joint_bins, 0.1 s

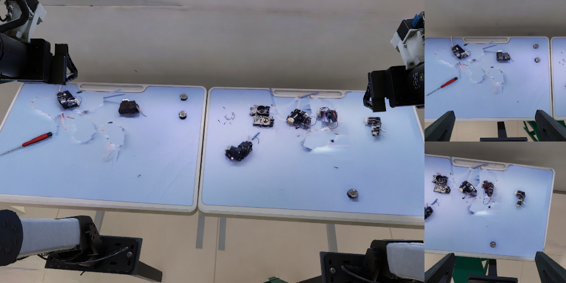R joints 4 77 88 -80 0 -3, 278 -291 263, 36 2 -93, 11 -99 2, 92. L joints 12 77 98 -84 7 10, 274 350 311, 47 -1 -88, 0 -100 2, 92. Camera -79 1 727, 47 7 -88, 8 -100 -4

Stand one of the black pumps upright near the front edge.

135 129 125 130 129 132 255 128 128 128 128 128 128 255
